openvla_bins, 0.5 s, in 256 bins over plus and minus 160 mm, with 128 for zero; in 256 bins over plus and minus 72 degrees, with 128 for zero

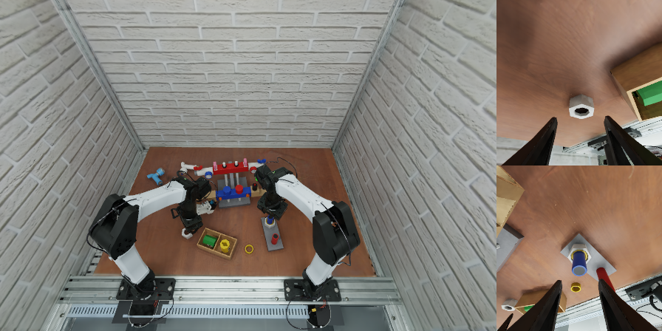R 93 202 850, 0 67 75, 82 43 -38, 49. L -247 252 874, -16 71 68, 57 63 -53, 64. Camera 889, 0 -64 -77

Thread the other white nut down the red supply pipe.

128 128 127 128 128 127 144 128 128 128 128 127 128 184
